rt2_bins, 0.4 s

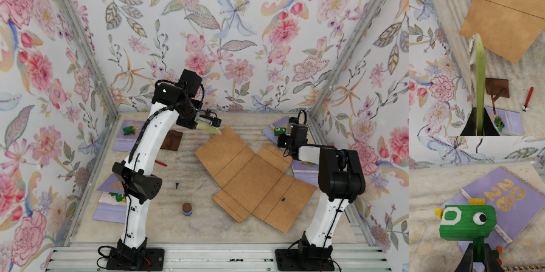R 533 -344 70, 81 -8 -58, -11 -99 -1, 11. L 418 94 309, 47 -22 -85, -78 33 -52, 5. Camera -136 65 878, 64 -1 -77, 0 -100 1

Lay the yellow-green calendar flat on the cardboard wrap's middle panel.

0 128 128 128 128 128 128 255 99 97 139 124 122 114 255
